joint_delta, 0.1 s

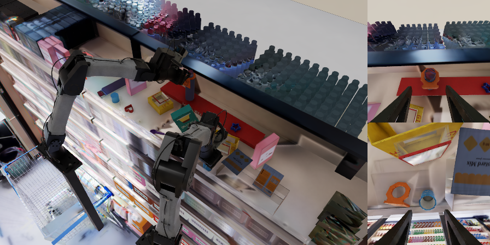R joints 19 104 66 -38 5 22, 356 -194 68, 25 0 -97, -6 -100 -1, 62. L joints -24 120 96 -7 -20 -12, 569 113 213, 87 -1 -49, -1 -100 0, 64. Camera -190 -532 1023, 50 42 -75, 64 -77 0

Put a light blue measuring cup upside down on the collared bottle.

R505506497505512503501 L500500500500500500501
